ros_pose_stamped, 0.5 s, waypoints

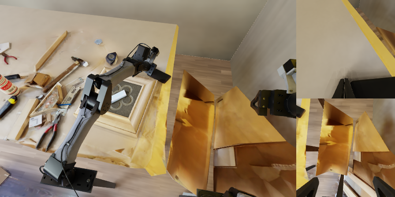R 277 -344 312, 48 0 -88, 4 -100 2, 92. L 646 58 15, 63 -35 -69, -49 -87 -1, 3. Camera -2 -16 715, 52 8 -85, 16 -99 0
right_pose: {position: {x: 0.2771, y: -0.3443, z: 0.3117}, orientation: {x: 0.969, y: 0.022, z: 0.246, w: 0.005}}
right_gripper: {position: 0.0920}
left_pose: {position: {x: 0.6460, y: 0.0584, z: 0.0149}, orientation: {x: 0.890, y: -0.235, z: 0.379, w: 0.095}}
left_gripper: {position: 0.0027}

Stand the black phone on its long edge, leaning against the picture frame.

right_pose: {position: {x: 0.3352, y: -0.2906, z: 0.2722}, orientation: {x: 0.954, y: 0.112, z: 0.275, w: -0.035}}
left_pose: {position: {x: 0.6028, y: 0.0891, z: 0.0768}, orientation: {x: 0.891, y: -0.234, z: 0.376, w: 0.097}}
left_gripper: {position: 0.0187}
